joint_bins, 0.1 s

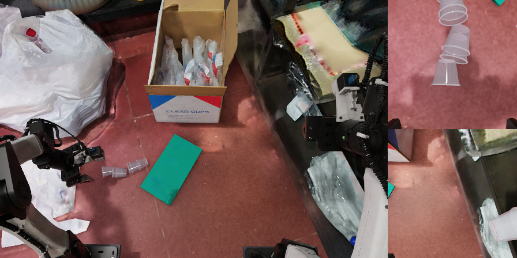R joints -13 76 99 -83 -6 -12, 272 -324 466, 50 -1 -87, 1 -100 1, 94. L joints 21 110 52 -37 24 97, 276 315 113, 6 -41 -91, -97 -25 5, 83. Camera 17 -36 1055, 39 1 -92, 1 -100 0

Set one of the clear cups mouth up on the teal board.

128 128 128 128 128 128 255 131 131 130 126 130 131 227
